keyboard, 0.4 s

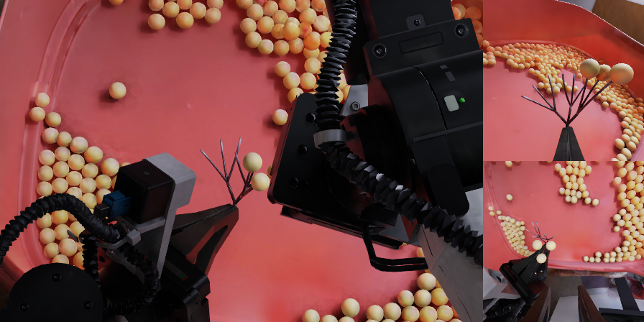R 45 610 173, -22 96 15, 94 25 -23, 27. L -24 721 181, 68 31 67, 73 -29 -61, 0. Camera 792, -1 95 30, 100 1 0

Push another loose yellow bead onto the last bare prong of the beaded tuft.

R> d20 f4 s6 i3 q2 l3 L> a1 f9 w1 k8 j10
